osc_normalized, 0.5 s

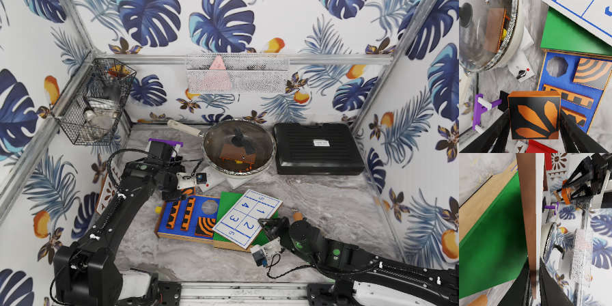R 184 -56 161, 63 64 -44, 31 31 90, 10. L 303 203 185, 37 -33 -87, -93 -11 -35, 64. Camera -122 54 902, 62 0 -78, 0 -100 1

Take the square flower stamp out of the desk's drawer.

[0.007, -0.003, -0.002, 0.008, 0.000, -0.011, 1.00, 0.000, 0.000, 0.000, 0.000, 0.000, 0.000, 0.52]
